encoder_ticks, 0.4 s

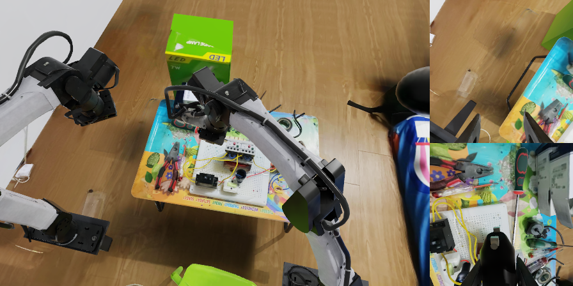R joints 50 131 132 -74 3 -38, 332 15 160, 22 21 -95, 97 -7 21, 34. L joints -18 86 80 -72 -17 -51, 299 323 196, 29 22 -93, 57 -82 -1, 46. Camera -46 -77 814, 47 10 -88, 21 -98 0
2617,3539,3549,1207,2080,1620,34,1838,3023,2955,1230,1856,1469,46

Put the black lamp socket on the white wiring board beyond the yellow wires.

2615,3659,3617,1197,2069,1563,0,1838,3023,2955,1230,1856,1469,46
